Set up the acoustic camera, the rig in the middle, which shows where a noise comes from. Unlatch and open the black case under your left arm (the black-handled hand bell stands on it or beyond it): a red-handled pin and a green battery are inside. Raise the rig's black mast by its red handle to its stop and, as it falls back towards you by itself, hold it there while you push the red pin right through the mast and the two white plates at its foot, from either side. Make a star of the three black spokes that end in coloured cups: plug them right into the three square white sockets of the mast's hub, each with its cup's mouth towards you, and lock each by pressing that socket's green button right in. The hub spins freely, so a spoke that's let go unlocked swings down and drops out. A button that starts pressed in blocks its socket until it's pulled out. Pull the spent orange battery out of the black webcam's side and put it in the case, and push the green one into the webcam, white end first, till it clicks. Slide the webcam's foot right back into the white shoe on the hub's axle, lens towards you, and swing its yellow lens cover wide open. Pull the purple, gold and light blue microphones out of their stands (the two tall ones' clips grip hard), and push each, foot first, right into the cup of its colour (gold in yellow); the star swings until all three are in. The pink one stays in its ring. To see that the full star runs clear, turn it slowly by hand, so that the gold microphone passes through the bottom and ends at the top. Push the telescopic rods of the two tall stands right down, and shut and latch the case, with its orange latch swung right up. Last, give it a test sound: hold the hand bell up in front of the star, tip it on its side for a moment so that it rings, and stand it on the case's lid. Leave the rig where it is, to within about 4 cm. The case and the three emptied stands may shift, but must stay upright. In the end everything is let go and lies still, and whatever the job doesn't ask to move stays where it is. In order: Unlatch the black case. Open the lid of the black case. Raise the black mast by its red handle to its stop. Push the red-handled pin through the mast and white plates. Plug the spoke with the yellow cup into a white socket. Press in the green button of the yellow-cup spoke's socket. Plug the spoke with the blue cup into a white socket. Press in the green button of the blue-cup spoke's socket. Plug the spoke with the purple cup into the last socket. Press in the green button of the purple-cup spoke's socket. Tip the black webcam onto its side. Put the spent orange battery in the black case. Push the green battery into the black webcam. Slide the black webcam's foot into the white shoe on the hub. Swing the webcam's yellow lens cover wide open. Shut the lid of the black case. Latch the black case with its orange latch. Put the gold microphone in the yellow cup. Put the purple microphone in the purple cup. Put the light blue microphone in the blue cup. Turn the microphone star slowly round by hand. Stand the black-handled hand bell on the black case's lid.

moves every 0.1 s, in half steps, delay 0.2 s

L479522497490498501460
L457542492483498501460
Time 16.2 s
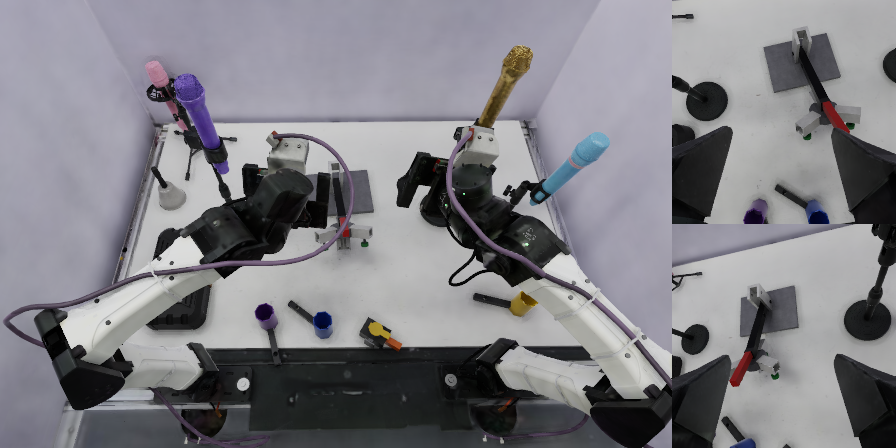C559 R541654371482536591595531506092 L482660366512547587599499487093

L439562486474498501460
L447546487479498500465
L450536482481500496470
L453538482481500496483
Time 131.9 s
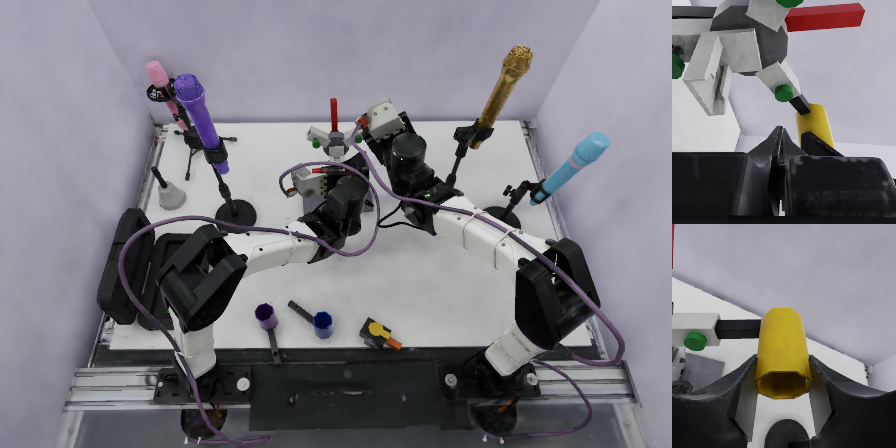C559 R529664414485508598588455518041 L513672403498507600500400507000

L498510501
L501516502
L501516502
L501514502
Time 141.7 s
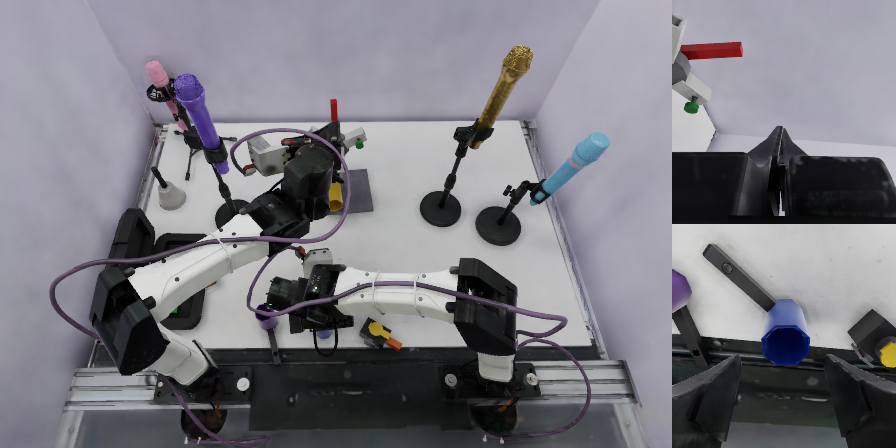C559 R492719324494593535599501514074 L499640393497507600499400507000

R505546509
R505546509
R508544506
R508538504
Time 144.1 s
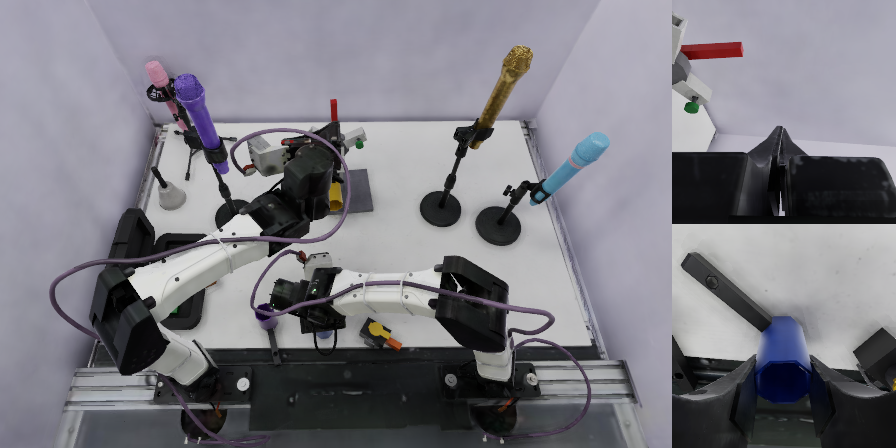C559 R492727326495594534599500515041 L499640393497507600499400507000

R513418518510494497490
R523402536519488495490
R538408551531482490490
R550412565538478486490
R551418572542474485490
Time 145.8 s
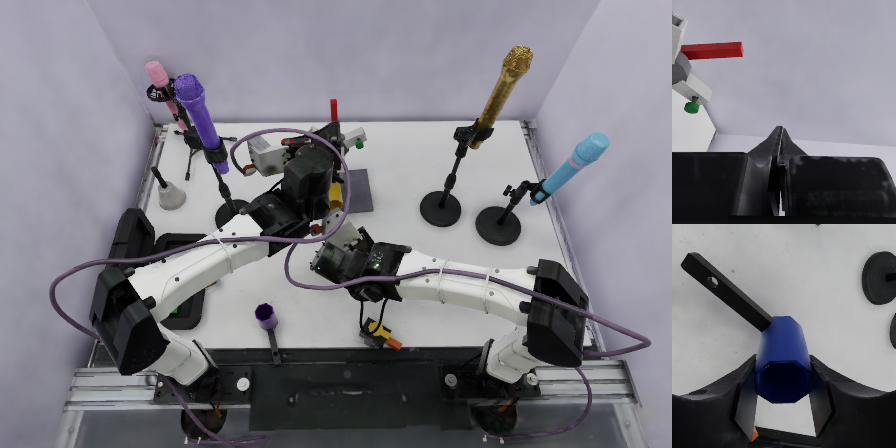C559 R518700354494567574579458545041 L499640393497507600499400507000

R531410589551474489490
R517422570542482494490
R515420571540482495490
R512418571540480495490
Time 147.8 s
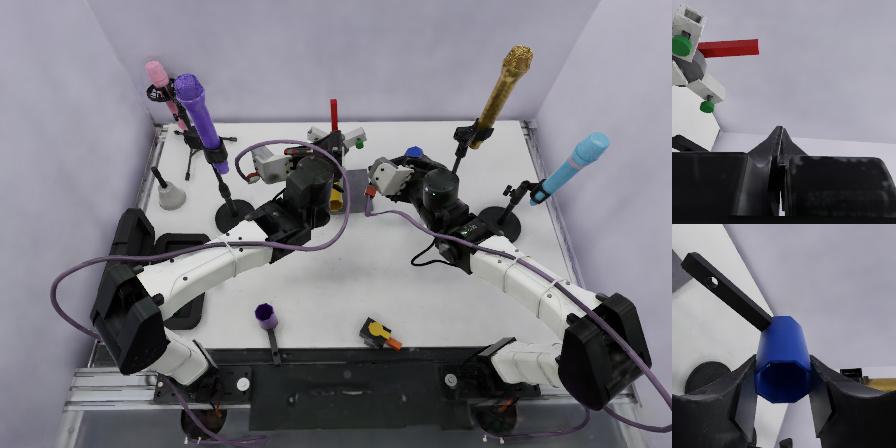C559 R544671397470521593541415532041 L501650394499506600499400506000

R500424550537476497490 L552568527520516499500
R498424541534480500490 L545558522516514500500
R488422542533482501490 L544556521518514500500
R478420542531484505490 L541540518519514497500
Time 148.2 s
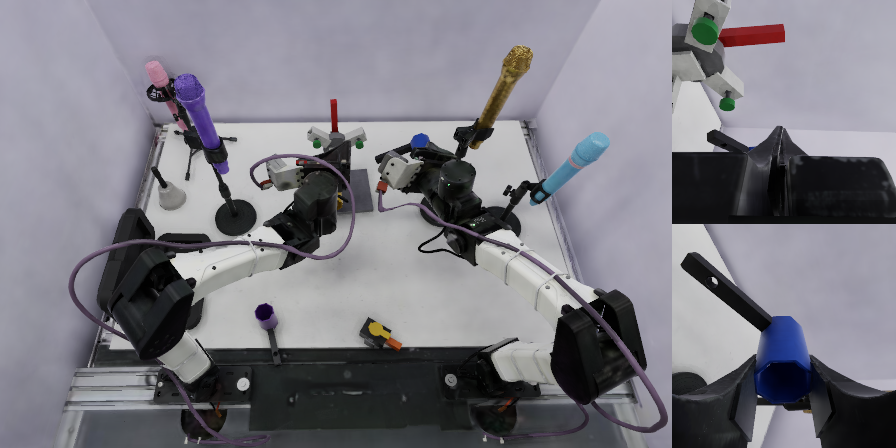C559 R547670403465518592535411530041 L506662398505502600500400502000

R478418545531486505490 L538538517520514496500
R482420544529490507490 L537546516516512500500
R486422536528492508490 L532540513514512501500
R486420527528492508490 L525524508514510501500
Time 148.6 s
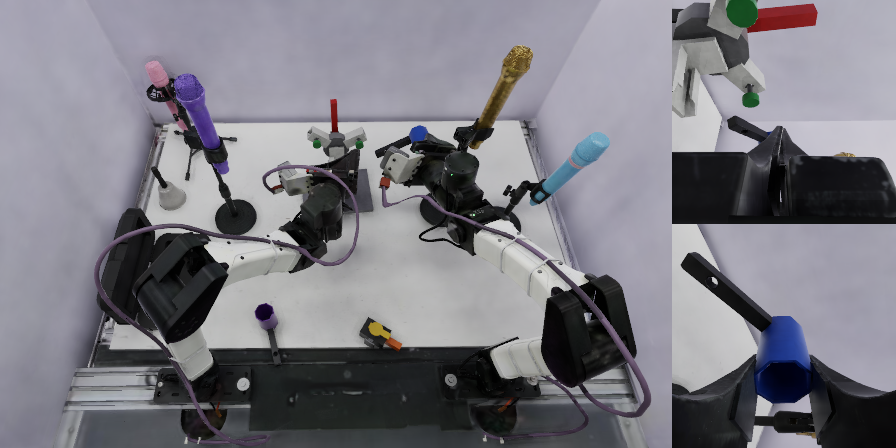C559 R546670408460516590532410530041 L510669400510496599498400496000

R484422524526494509490 L519512504511508501500
R481426524526494509490 L513508502508504501500
R478430524526496509490 L511508501505504503500
R477432525525496511490 L510512502504502505500
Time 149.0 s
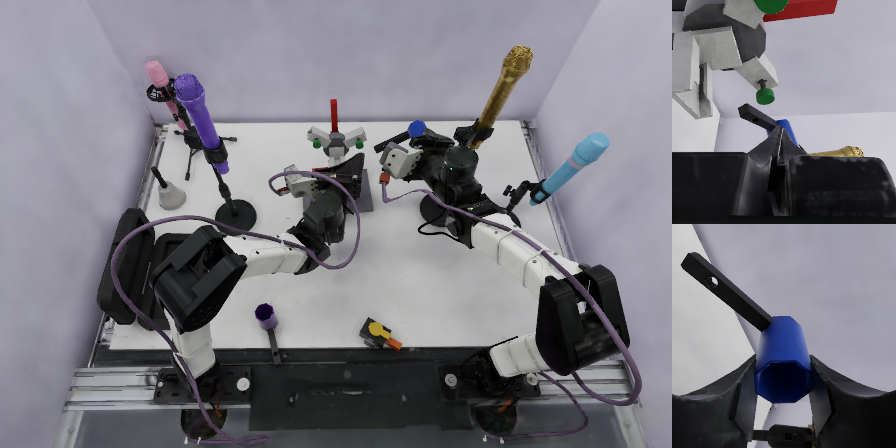C559 R545670411459515590531410529041 L512670401512492599496400492000

R477432522523496509490 L513518502502502506500
R477428522525496511490 L511518504502502506500
R479426518525496511490 L510518502500502506500
R483426514525498511490 L508510501
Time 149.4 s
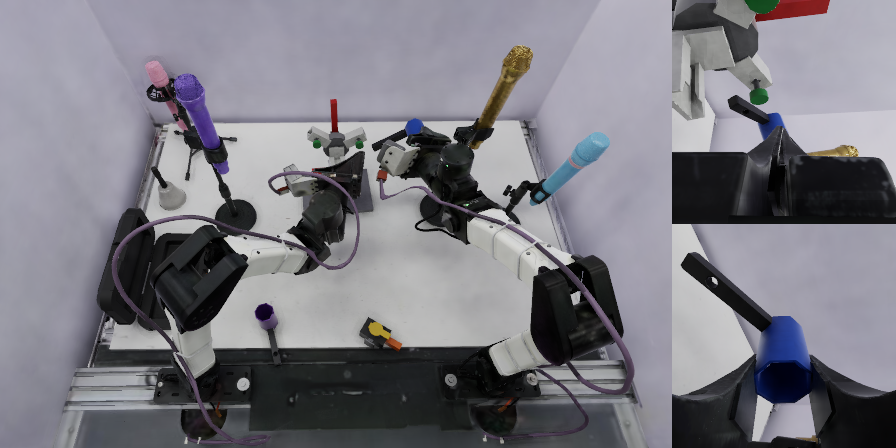C559 R544671414459515590531410529041 L512671401512490599496401491000

R485428510523498509490 L504498499
R486426509523498509490 L503496497
R484426509523496509490 L502496499
R484426509523496509490 L502496499
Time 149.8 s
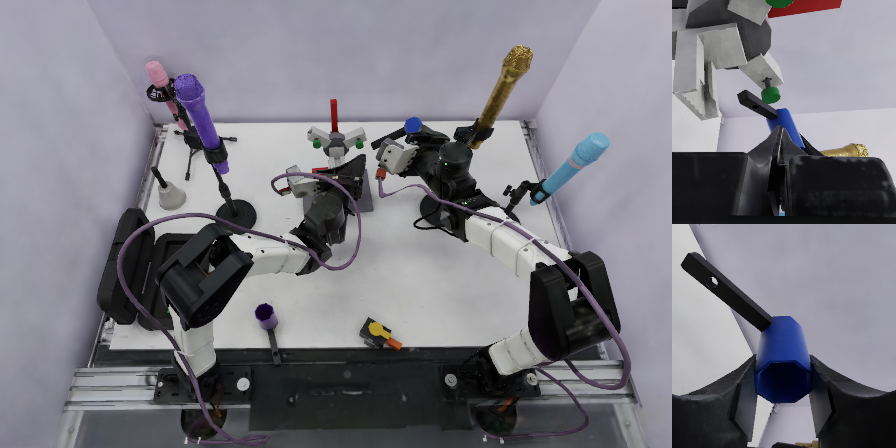C559 R544671414459515590531410529041 L513672402513491599499400491000

R485432507523496509490 L502496499
R490450503516498507490 L502496499
R493474501511498504490 L502496499
R497490500 L500496500
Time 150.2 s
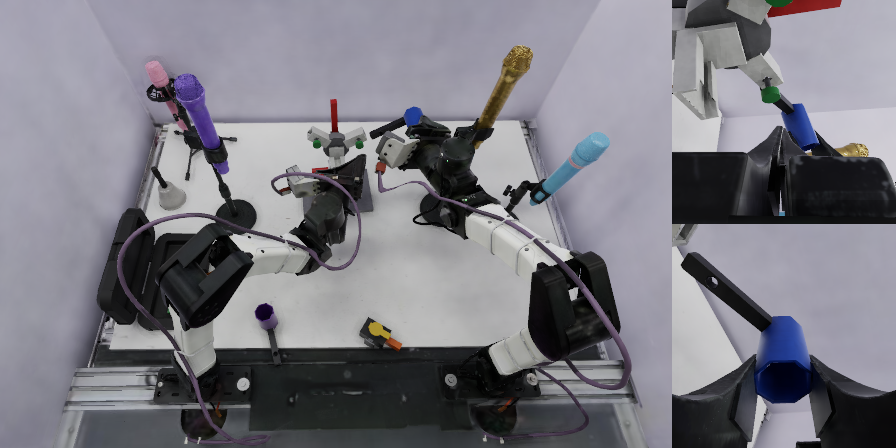C559 R543664416458506591534408521041 L513672401513491599499400491000

hold
R500504500
R499508498
R500508500
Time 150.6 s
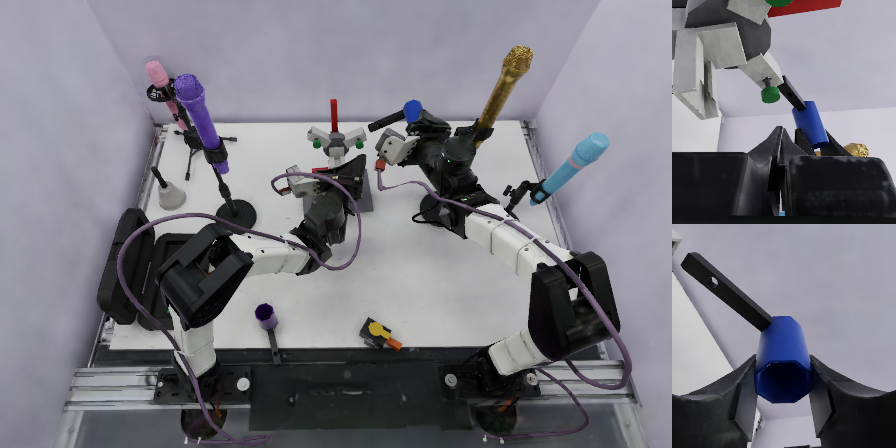C559 R542661416458502591535408518041 L513672401513491599499400491000

R500508500
R499508498
R500508500
R500508500
R500508500
R500508500
R499512496
R496516493
R495520491
R496520493
R500520494
R503516495
R505514496
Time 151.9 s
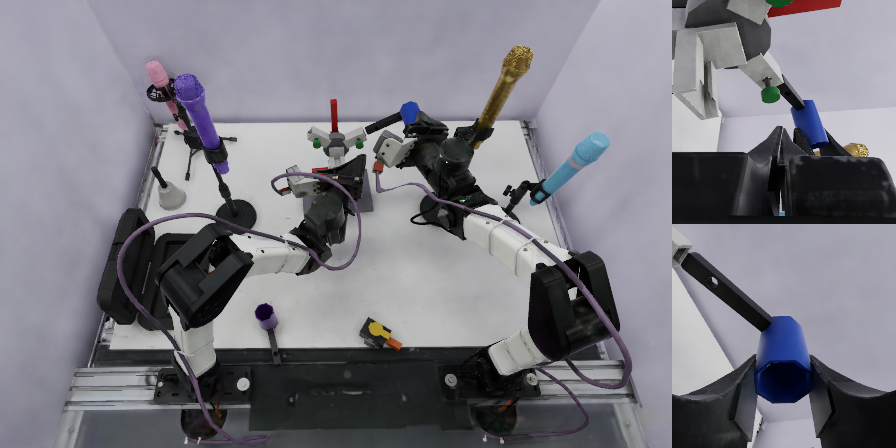C559 R541662415456503590534408520041 L513672401513491599499400491000

R505514496
R503510497
R503502497
R502496499
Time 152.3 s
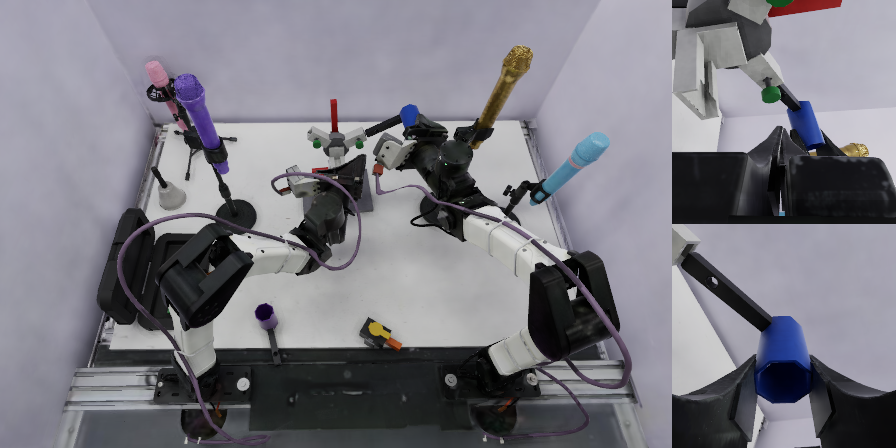C559 R541664415456504590534408521041 L513673402513491599499400491000

R502496499
hold
hold
hold
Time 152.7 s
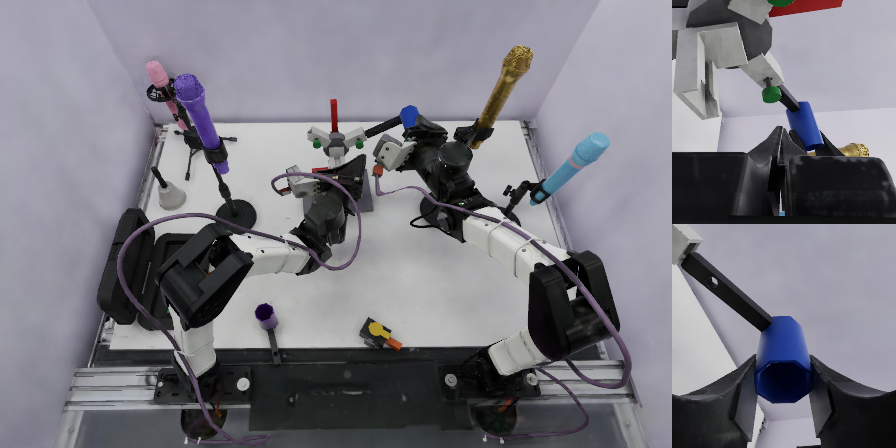C559 R541664415457503590534408520041 L513673402513491599499400491000

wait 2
R501496502
R503494503
R503492503
R503494503
R503494503
R503494503
R503494503
R503494503
R501492502
R501494502
R498494501
R498494501
R498494501
R498492501
R500492500
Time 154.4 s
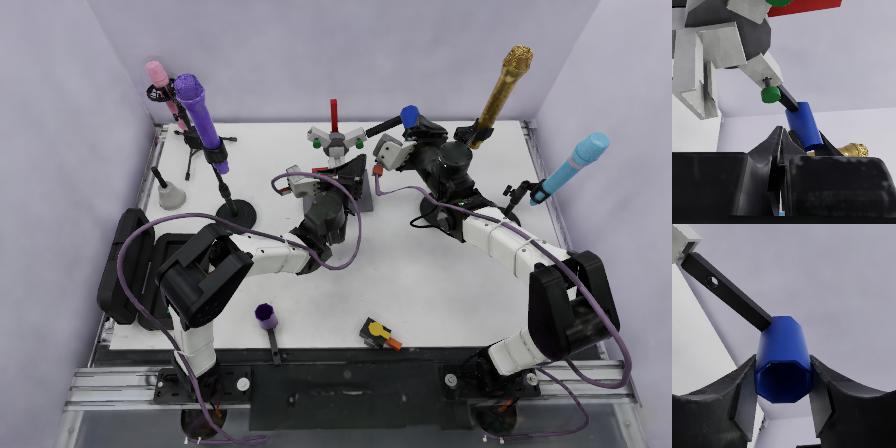C559 R541664415457504590534408520041 L513672402513491599498400491000

R500494500
hold
hold
hold
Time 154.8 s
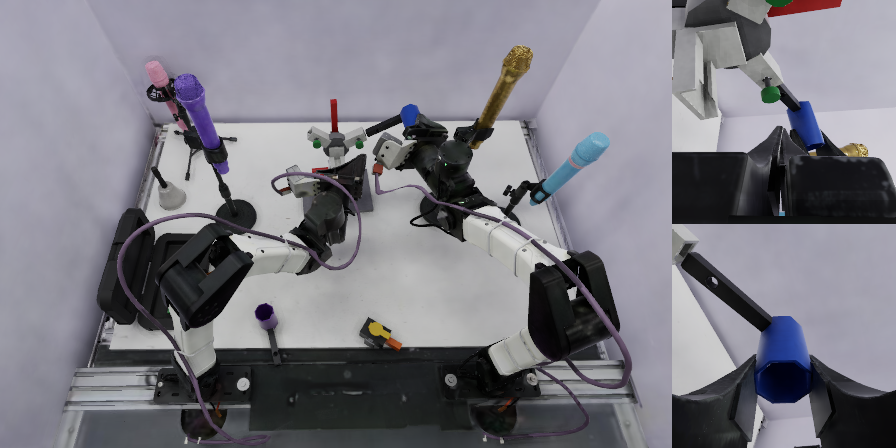C559 R541663415457504590534408520041 L513672402513491599498400491000

hold
R497498500
hold
R492500499
R489504499
R487504500
R483506499
R480510498
R482512500
R483512501
R484512503
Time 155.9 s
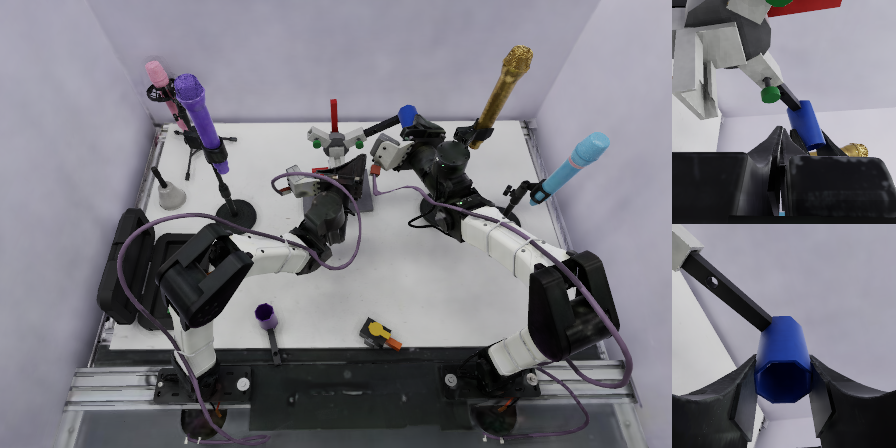C559 R539663414458504590534408520041 L513672402513491599498400491000

R484512503
R486510502
R487510503
R487510503
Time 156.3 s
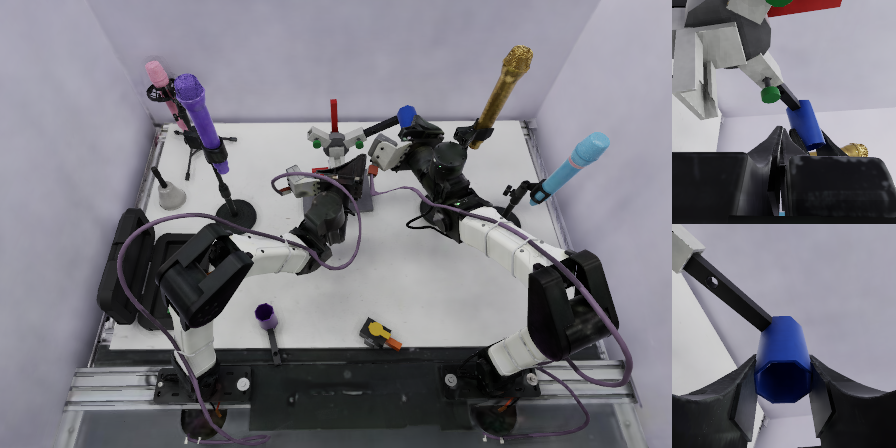C559 R539664414458504591534408519041 L513672402513491599498400491000

R488508502
R496506501
hold
R506500500
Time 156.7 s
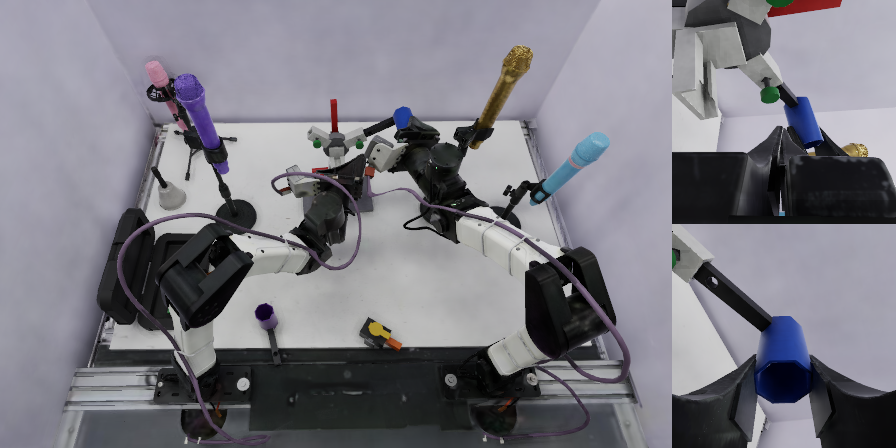C559 R537665415457504590534408520041 L513672402513491599498400491000

R504502502
R504502502
R503502500
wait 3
R493506498
R481512496
R475516495
R469520495
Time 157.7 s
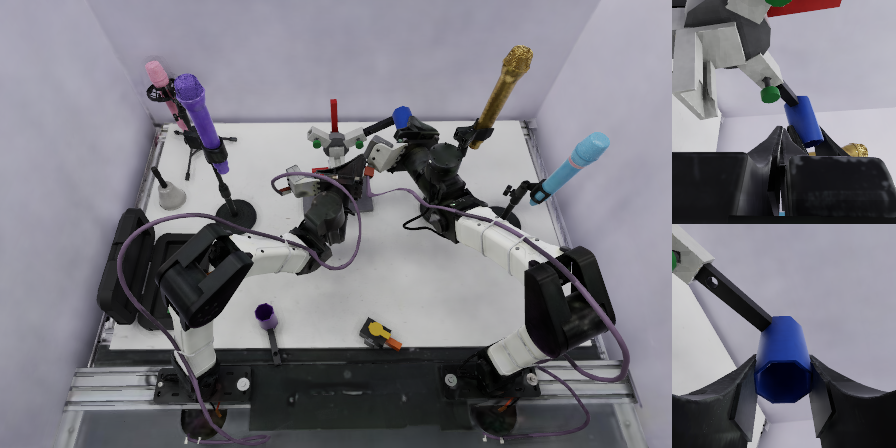C559 R536664415457503590534408519041 L513672402513491599498400491000

R474520494
R486514496
R489514496
R485516494
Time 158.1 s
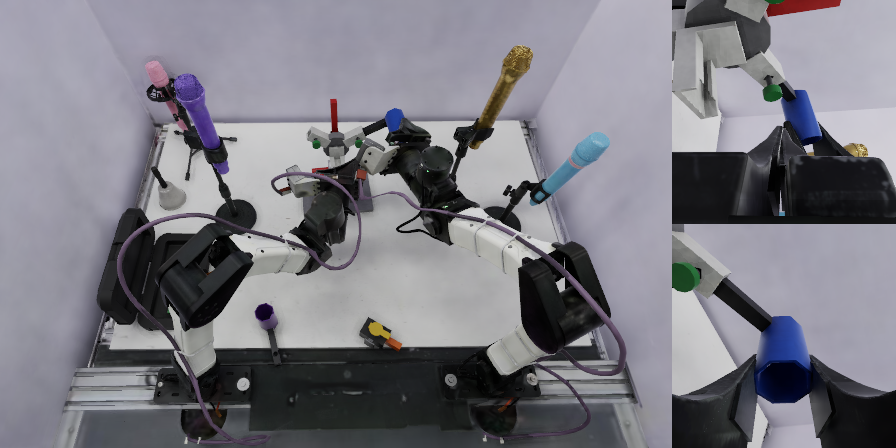C559 R533666414457502590534408519041 L513672402513491599498400491000

R479518494
R475520492496500501490
R478520492
R481518493
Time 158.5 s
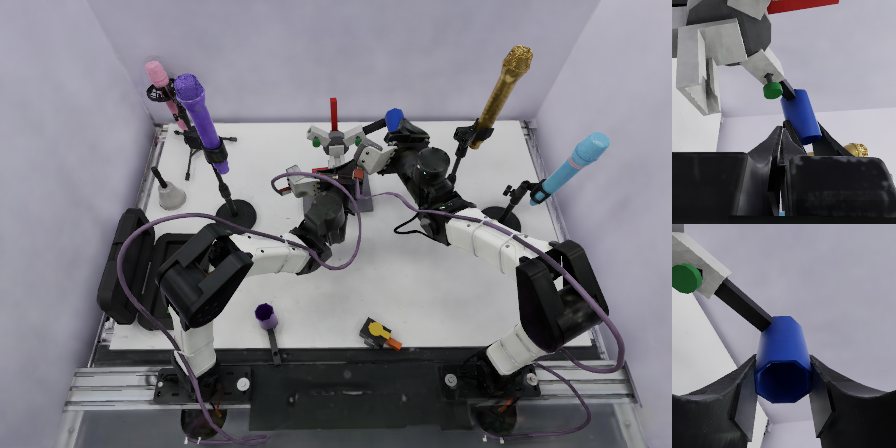C559 R532666414459502591535408517041 L513672402513491599498400491000

R488514495
R493512495
R493510495
R495510497
